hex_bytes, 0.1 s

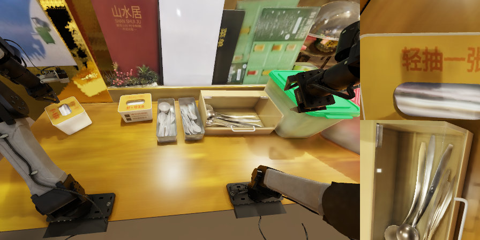R 387 257 327, 19 83 52, 15 50 -85, 70. L -564 383 446, 5 97 22, 71 12 -70, 45. Camera 543, 2 76 65, 100 -3 0

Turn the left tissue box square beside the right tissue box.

8008008008008008003DB8027E2810800800800845
